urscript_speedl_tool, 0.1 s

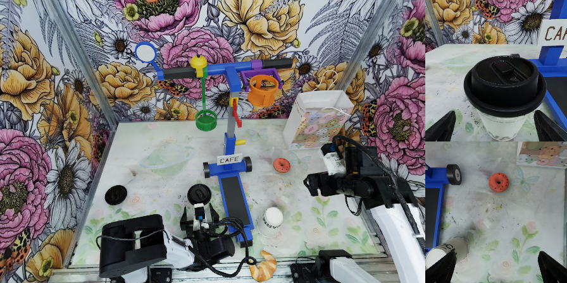R 354 624 354, -10 82 56, 98 0 18, 94. L -53 781 322, -17 13 98, 99 3 16, 91. Camera 860, 0 77 64, 100 0 0

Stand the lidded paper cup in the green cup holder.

speedl(in_tool([0.010, 0.004, -0.008, -0.02, 0.03, 0.02]), a=5) # right
rq_move(2) # right
speedl(in_tool([0.006, 0.015, 0.034, -0.09, 0.00, 0.03]), a=5) # left
rq_move(7) # left
